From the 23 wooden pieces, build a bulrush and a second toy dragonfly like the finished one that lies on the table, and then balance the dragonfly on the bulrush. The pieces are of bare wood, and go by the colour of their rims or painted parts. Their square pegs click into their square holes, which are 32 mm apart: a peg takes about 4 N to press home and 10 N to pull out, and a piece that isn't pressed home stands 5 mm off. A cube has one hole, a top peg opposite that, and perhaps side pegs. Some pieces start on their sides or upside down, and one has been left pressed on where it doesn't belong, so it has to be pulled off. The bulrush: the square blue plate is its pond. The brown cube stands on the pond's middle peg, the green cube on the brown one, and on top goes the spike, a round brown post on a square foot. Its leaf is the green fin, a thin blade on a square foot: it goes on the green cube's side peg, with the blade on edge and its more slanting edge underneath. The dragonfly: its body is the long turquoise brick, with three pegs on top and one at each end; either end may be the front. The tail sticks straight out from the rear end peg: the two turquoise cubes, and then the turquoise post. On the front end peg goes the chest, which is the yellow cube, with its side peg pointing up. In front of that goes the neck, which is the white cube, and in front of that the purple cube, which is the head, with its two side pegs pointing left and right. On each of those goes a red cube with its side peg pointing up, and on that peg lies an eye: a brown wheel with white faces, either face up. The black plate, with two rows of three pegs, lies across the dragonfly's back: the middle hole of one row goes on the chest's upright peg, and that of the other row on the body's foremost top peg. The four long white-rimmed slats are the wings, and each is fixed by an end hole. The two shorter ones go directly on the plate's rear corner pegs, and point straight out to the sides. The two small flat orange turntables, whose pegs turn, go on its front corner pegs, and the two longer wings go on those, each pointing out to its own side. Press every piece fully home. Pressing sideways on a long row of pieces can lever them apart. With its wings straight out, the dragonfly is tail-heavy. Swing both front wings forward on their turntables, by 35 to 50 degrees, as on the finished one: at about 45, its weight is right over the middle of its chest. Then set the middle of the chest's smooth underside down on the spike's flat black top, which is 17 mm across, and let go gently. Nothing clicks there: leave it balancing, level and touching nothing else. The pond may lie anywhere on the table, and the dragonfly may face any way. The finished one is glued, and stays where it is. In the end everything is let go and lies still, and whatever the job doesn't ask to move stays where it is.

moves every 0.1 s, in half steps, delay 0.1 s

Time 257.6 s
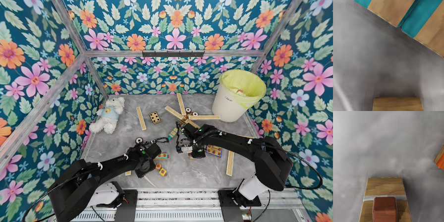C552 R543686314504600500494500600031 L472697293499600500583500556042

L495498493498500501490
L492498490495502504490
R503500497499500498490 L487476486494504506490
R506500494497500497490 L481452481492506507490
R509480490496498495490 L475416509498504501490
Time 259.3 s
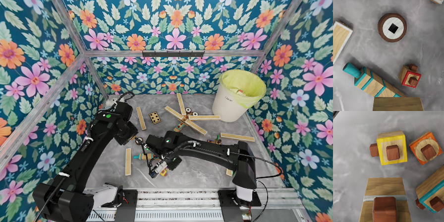C552 R504670296501600500430501571031 L454653325506597523571480567042

R461518480500478500490 L498486511
R492520488499488498490 L499488509
R496518495499492498490 L500488511
R498512494499492498490 L500488511
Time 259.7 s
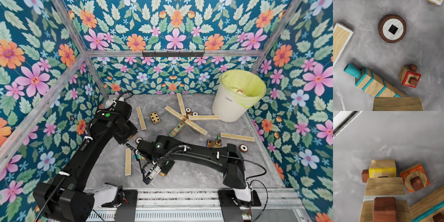C552 R496672292501600500422501563031 L453652325506597523572480567042

R496508495500492500490 L498488513
R496504495500494500490 L500490511
R498504494500494500490 L498494507
R496502495
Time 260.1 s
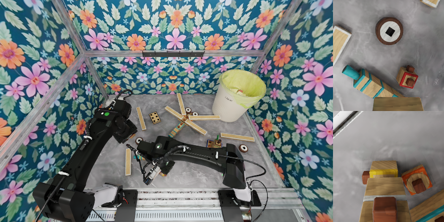C552 R496673292501600500422501562031 L453651326506597524572479566042

R496502495
R496500495
R498500494
R499500498
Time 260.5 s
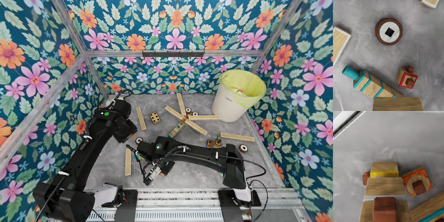C552 R496673291501600500421501561031 L453651326506597524572479566042

R500500500
R498500501
R498500501
R500502506503502501490
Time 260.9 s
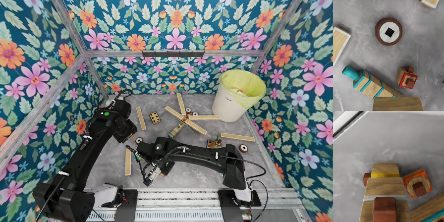C552 R496673291501600499420501560031 L453651326506597525572479566042

R500502511504502505490
R505504513504504505490
R512502515506504504490
R510494518506504504490
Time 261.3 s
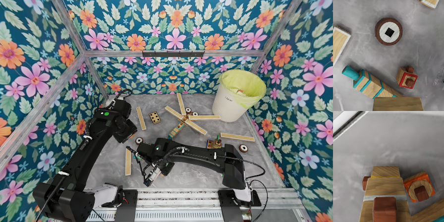C552 R496676291502600499420502560031 L453651326506597525572479566042

R512492517506504504490
R510492516505504502490
R509492514505504502490
R509492514
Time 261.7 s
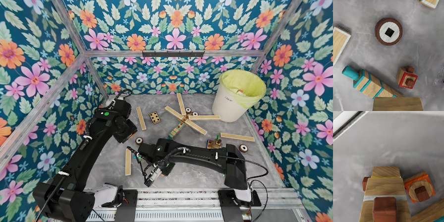C552 R496676291500600500420500560031 L453651326506597525572479566042

R509492514
R509492514
R509492514
R506492511
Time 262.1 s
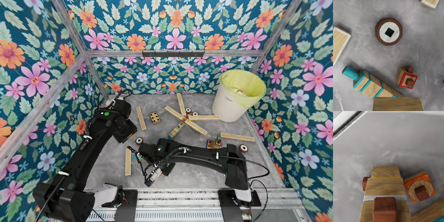C552 R496676291500600500420500560031 L453651326506597525572479566042

R505492507
R501492502
R499490496
R499492496
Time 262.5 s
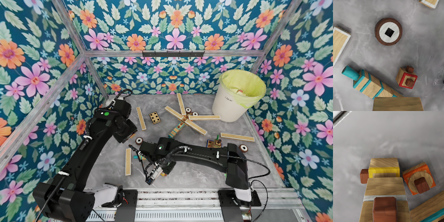C552 R497676293500600502421499561031 L453651326506597525572479566042

R499492498
R499492498
R499492498
R499496498
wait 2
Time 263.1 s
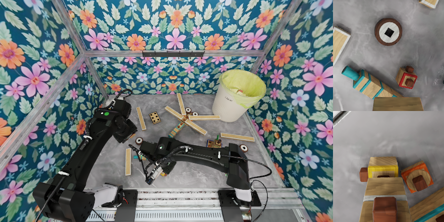C552 R497675293500600502421498561031 L453651326506597525572479566042

hold
R499500496
R498500494500498500490
R497500492
R497500491502496499490
R497500491
R499500490
R497500492
R497500492
R497500492
R497500492
R498500494
hold
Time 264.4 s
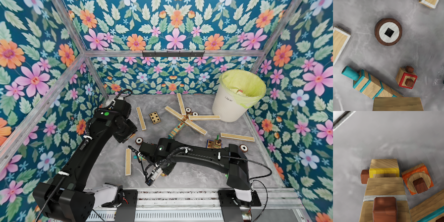C552 R497675292500600503420498560031 L453651326506597525572479566042

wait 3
R503500501
R504500505499502498490
R503500508
R503500508
R501500508
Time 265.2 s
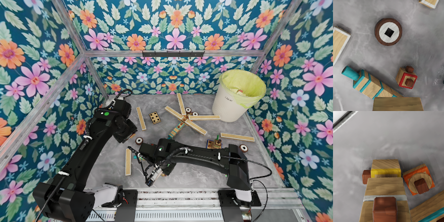C552 R497675292500600503420498560031 L453651326506597525572479566042

R499500509
R499500509
R499500509
R496500508
R496500506
R498502505
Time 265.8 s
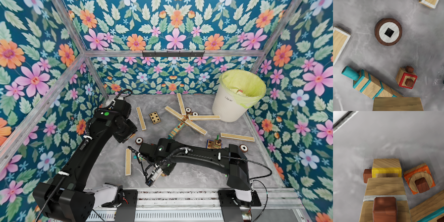C552 R497674292500600503420498560031 L453651326506597525572479566042

R501506502
R502508499
R500508500
R500508500
R500508500
R499508498
R500506500
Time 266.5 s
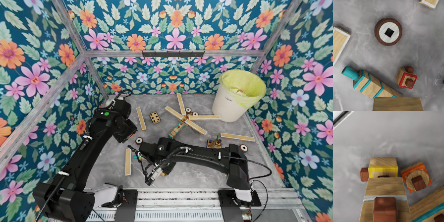C552 R497674292500600503420498560031 L453651326506597525572479566042

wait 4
R499500496
R498498494
R498498494
R501498496503500501490
R501498496
hold
R499498496
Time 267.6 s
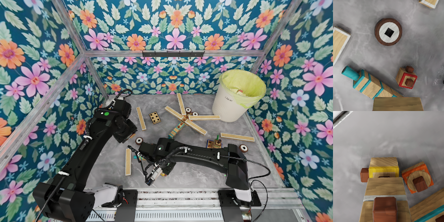C552 R497675293501600503420499560031 L453651326506597525572479566042

R499498496
R500498494
R500498494
R500498494
R499498496
R500496500
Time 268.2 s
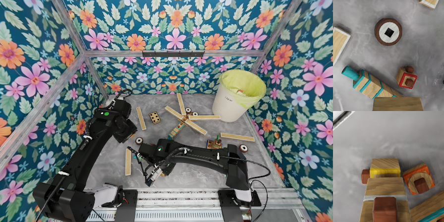C552 R497675292501600504420499560031 L453651326506597525572479566042

R500494500
R500494500
R500492500
R500492500
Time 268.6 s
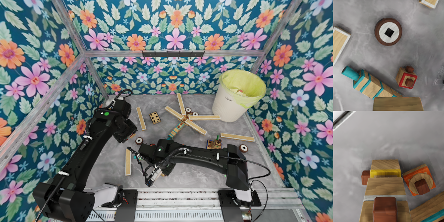C552 R497676292501600504420498560031 L453651326506597525572479566042

R500486500
R500482500
R501492502
R501500504497502499490
R500500506
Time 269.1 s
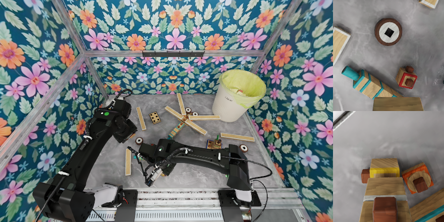C552 R497675292500600504420498560031 L453651326506597525572479566042

R501500508
R501500508
R500500506
R500500506
R500500506
R499500504
hold
R500506500
R501508497
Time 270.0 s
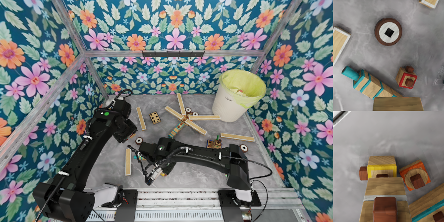C552 R497674293500600504421497561031 L453651326506597525572479566042

R499508498
R499508498
R500508500
R500508500
